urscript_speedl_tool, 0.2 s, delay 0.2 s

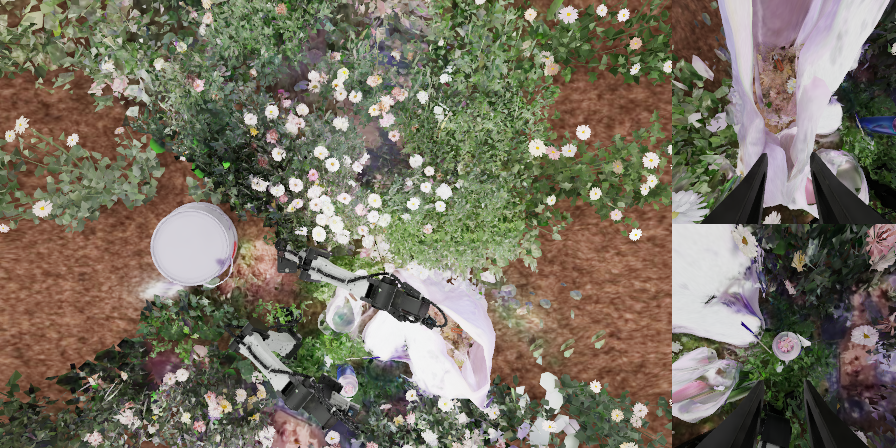R 44 1701 -536, 47 85 -21, -41 0 -91, 40. L 264 1678 -274, 43 85 -32, -59 -1 -81, 42. Camera 2015, 2 100 -2, 100 -2 0

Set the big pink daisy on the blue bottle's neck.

speedl(in_tool([0.000, 0.000, 0.000, 0.00, 0.00, 0.00]), a=5) # right
rq_move(145) # right
speedl(in_tool([-0.001, 0.038, 0.078, -0.01, 0.00, 0.03]), a=5) # left
rq_move(120) # left
